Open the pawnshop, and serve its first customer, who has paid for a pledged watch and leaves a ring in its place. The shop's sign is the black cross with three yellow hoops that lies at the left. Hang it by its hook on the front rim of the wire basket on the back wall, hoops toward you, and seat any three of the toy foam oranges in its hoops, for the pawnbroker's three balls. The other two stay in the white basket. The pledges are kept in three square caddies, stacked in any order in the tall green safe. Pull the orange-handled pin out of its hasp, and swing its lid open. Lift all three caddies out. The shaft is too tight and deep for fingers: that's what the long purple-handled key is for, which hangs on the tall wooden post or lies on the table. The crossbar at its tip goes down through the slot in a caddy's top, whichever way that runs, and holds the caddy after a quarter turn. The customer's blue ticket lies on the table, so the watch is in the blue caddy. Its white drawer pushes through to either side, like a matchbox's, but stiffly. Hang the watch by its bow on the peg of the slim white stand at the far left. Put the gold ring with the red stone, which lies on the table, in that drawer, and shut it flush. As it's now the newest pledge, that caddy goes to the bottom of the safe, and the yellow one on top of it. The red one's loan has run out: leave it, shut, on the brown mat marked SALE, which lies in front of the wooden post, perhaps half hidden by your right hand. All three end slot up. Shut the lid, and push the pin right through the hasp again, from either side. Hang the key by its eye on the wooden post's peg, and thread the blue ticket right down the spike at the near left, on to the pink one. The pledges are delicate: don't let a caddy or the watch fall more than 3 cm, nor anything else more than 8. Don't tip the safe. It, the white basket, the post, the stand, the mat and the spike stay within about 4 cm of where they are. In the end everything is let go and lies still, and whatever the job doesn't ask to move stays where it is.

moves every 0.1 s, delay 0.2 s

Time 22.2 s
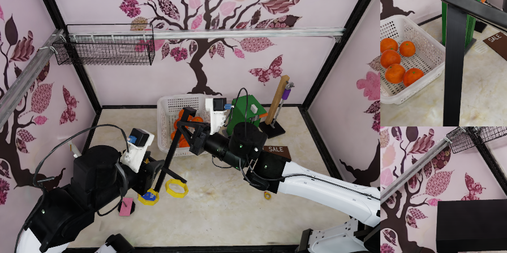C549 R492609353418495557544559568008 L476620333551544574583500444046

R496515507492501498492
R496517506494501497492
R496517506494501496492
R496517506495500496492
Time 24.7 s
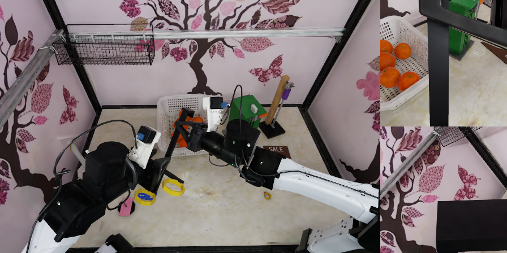C549 R490613356419501559545565561008 L481624338552543573582499442046

L507504513
L507503511
L506505511
L506507511
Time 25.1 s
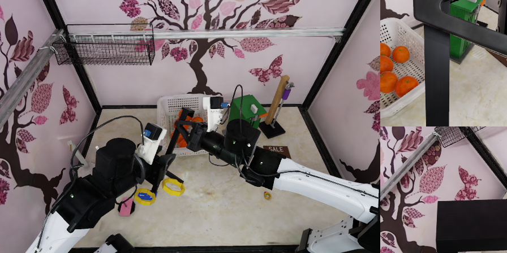C549 R490612356419501559545565561008 L483625341553542574582498442046

L506507510500499499500
L505507510
L505506509
L502505507
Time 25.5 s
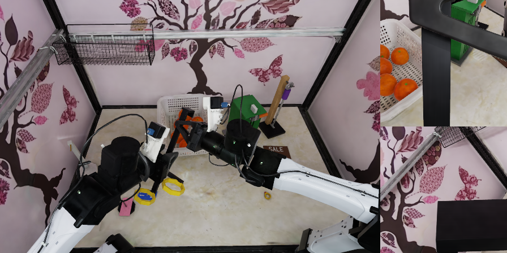C549 R490612356419500559545565562008 L485627344553543574582498442046

L501503505
L500502504
L500503503
L500503503
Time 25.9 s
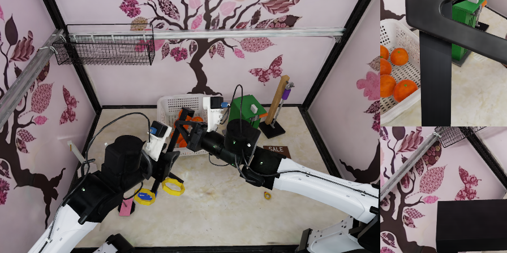C549 R490612356419500559545565562008 L486627345553542574582498442046

L500502502
hold
hold
hold
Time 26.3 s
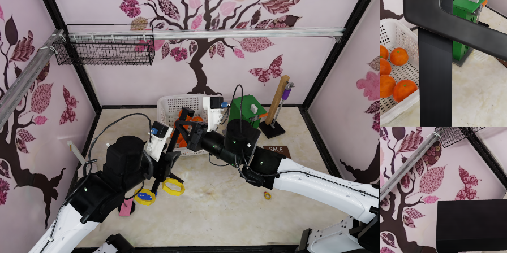C549 R490612356419500559545565562008 L486628345553542574582498442046

hold
hold
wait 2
L500501500500500501460
L499501500500500501460
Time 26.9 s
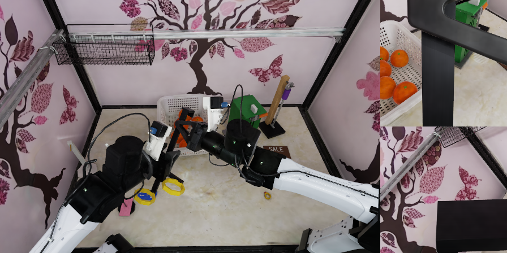C549 R490612356419500559545565562008 L486628345553541574582498443046

L500501500500500501474
L502500499499502500485
L502500499499501500485
L502500499499501500485
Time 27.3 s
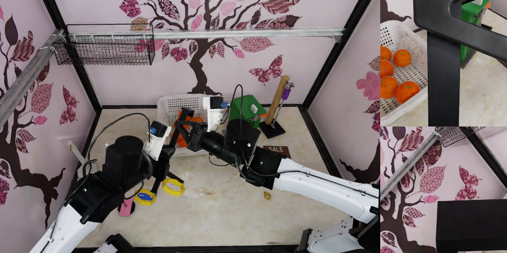C549 R490612356419501558545565562008 L485628346552541575583499444016

L502500499
L501500499
hold
hold
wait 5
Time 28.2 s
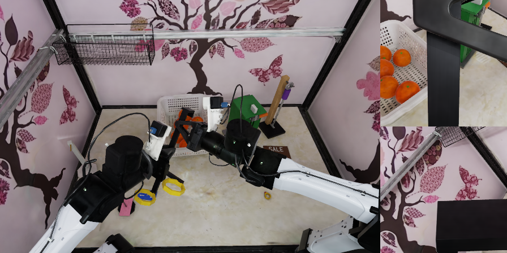C549 R490612356419501558545565561008 L485628346552542575582499443016

hold
R500500499500500500532
R500500499500500500532
R500502500500500499524
R500509500498500497500 L498493501504499499490
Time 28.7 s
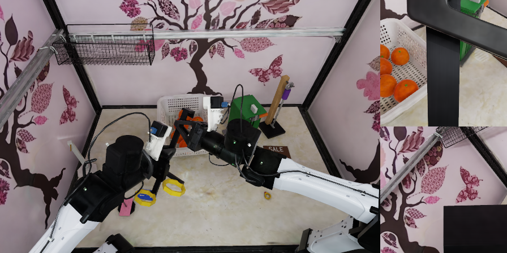C549 R490610356419498558543565562038 L486630345553545572581497442016

R500510500498500497500 L497493501504499499490
R500510499498500497500 L498494502504499499490
R499510499498500497500 L498494503504499500490
R511510490498500496500 L498495503503499500490
R522510482498499496500 L499496503503499499490
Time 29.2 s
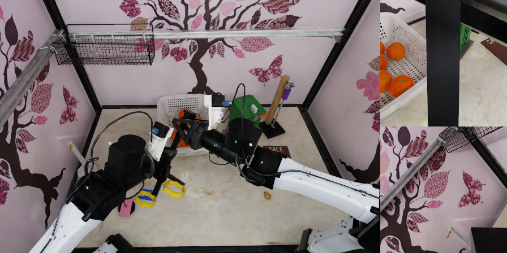C549 R491610356419498559543565562039 L486630345553545572581496442016

R535510476500500496500 L499496502
R541507474502500496500 L499497502
R541508476503500495500 L499500502
R535515491509500490500 L499497514502497500490
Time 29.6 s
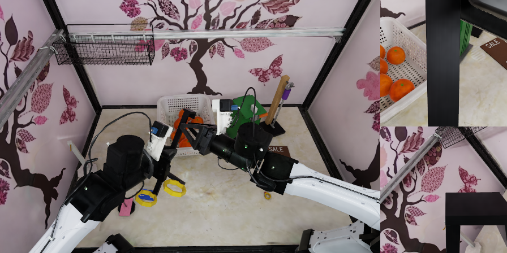C549 R500610350419499559544565562039 L487628345554542573581497442016

R529522506515501486500 L499493526504496498490
R522528520518501483494 L498487537506494496490
R517529525520501482494 L500485543507493495490
R510520518517499486500 L503485533506496495490
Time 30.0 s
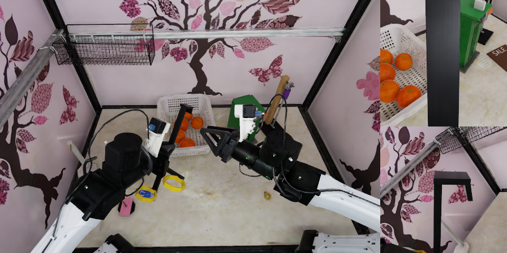C549 R512613351421499561551554567037 L484627351549539578585498447016

R510515517518498487500 L502481532508497494490
R511515519519498486500 L498477534509496493490
R510516518516499487500 L498477531509497494490
R511520519517499486500 L497478533509497494490
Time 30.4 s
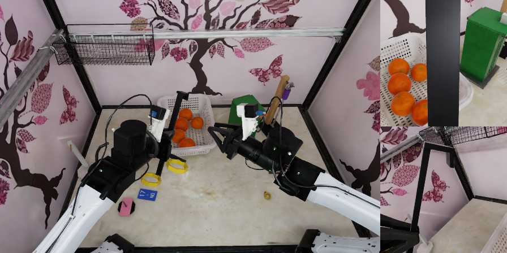C549 R517617358422499563559535573034 L483626364544535583589497454016

R512521520518498486500 L496476535510497494490
R512520518515499487500 L496475530510497494490
R513520519516499486500 L494474532510497494490
R515520518517499486500 L492473533511497494490
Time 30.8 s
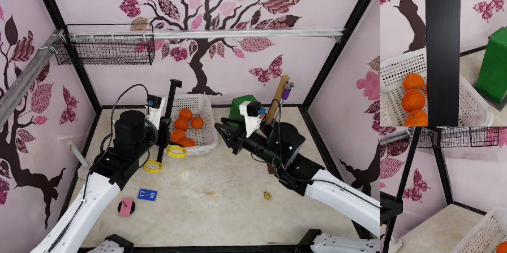C549 R523622366424499565564516575034 L480625376538530588592497461016

R515519517516499487500 L492473529510497495490
R516521517516499486500 L489475531510496495490
R517520517517498485500 L488475532511497495490
R516518514515499487500 L488476528511497495490
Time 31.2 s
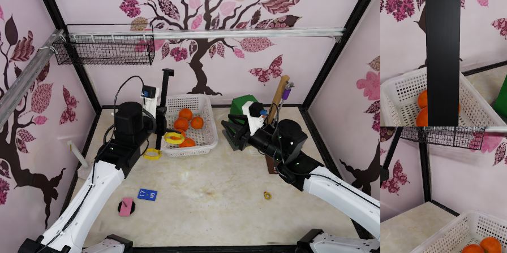C549 R528626372425499566566497575034 L476624386533524591594497466016

R519521515515499486500 L485478529511497495490
R520522514516499485500 L484477530511497495490
R519520513514499487500 L486478526510498496490
R521522513515499486500 L483479528510497496490
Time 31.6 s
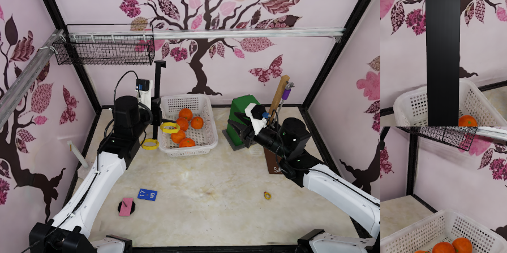C549 R536629378426499567566477572034 L469622395527516595596497473016

R522522512516498485500 L482479527511497497490
R521521510514499487500 L484478524511498497490
R522522510514499486500 L480480525511497497490
R524522508516498485500 L477481525512497497490
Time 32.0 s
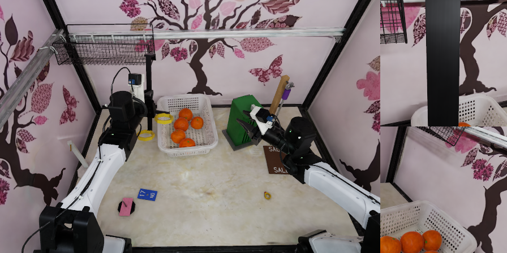C549 R545634384428498569564459565034 L461622405521511597598497480016

R522520508514499486500 L481480521511498497490
R524523507514499485500 L477482522511497498490
R524523506515499485500 L476482522512497498490
R523522505512499487500 L479481519511498498490
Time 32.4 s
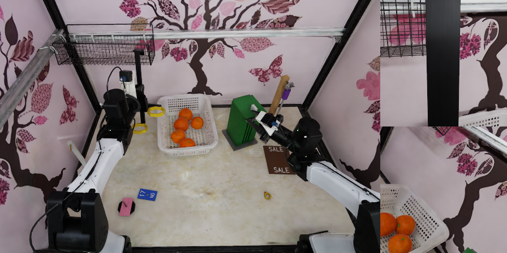C549 R553638388429498570558442557034 L452623412514505599599498486016

R525524504512499486500 L475484519511497498490
R526523503514499484500 L473484518511497498490
R523522502512499486500 L477483516511498499490
R525525501512499485500 L473486516511498499490
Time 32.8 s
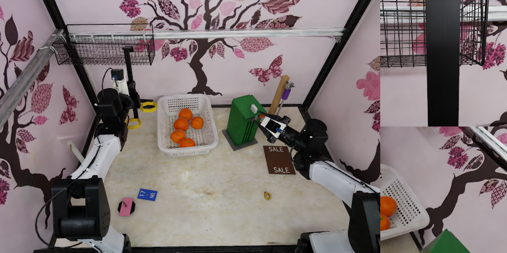C549 R562642391430497571550427546034 L442623418508498600600499492016

R527525500513499484500 L472487516511498499490
R524523499511499486500 L476486514510499499490
R527525498512499485500 L473490514509498499490
R528526496514499484500 L472492514509497499490
